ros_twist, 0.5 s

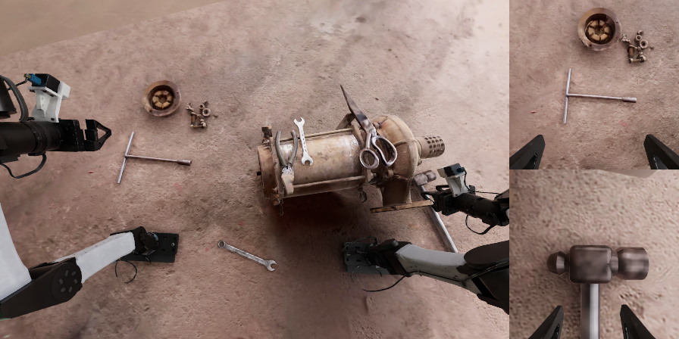R 213 -570 58, 44 17 -88, 38 -93 1, 56. L 277 427 313, 48 0 -88, 0 -100 0, 95. Camera 82 3 774, 25 3 -97, 5 -100 -2

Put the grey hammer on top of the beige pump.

right_twist: {linear: {x: -0.002, y: -0.002, z: -0.023}, angular: {x: 0.00, y: 0.00, z: 0.00}}
right_gripper: {position: 0.056}
left_twist: {linear: {x: 0.000, y: 0.000, z: 0.000}, angular: {x: 0.00, y: 0.00, z: 0.00}}
left_gripper: {position: 0.095}
